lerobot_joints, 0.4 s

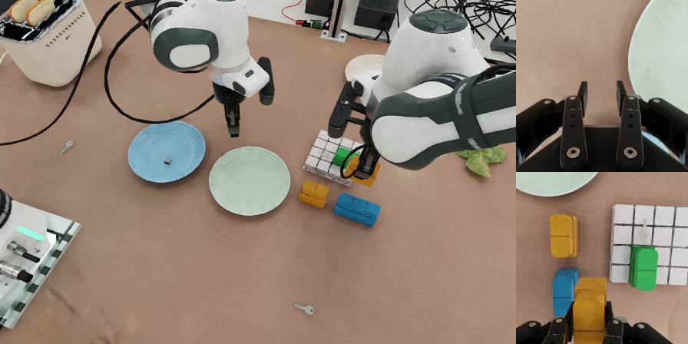R joints 46 7 -1 -138 -2 146 -37, 353 -164 122, 2 2 -100, 99 -11 2, 32. L joints -11 24 -29 -126 20 147 12, 415 159 70, 0 -1 -100, -92 -39 1, 35. Camera -98 -70 719, 52 17 -84, 31 -95 0
{"right_j1.pos": 46.5, "right_j2.pos": 7.0, "right_j3.pos": -0.9, "right_j4.pos": -137.6, "right_j5.pos": -1.6, "right_j6.pos": 146.3, "right_j7.pos": -37.3, "right_grip.pos": 36, "left_j1.pos": -11.0, "left_j2.pos": 24.3, "left_j3.pos": -28.7, "left_j4.pos": -126.4, "left_j5.pos": 19.6, "left_j6.pos": 146.9, "left_j7.pos": 12.4, "left_grip.pos": 39}

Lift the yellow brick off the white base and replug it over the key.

{"right_j1.pos": 44.8, "right_j2.pos": 20.7, "right_j3.pos": -1.1, "right_j4.pos": -116.4, "right_j5.pos": -0.6, "right_j6.pos": 137.0, "right_j7.pos": -40.1, "right_grip.pos": 0, "left_j1.pos": -1.6, "left_j2.pos": 8.6, "left_j3.pos": -27.5, "left_j4.pos": -148.1, "left_j5.pos": 9.0, "left_j6.pos": 155.9, "left_j7.pos": 10.4, "left_grip.pos": 39}
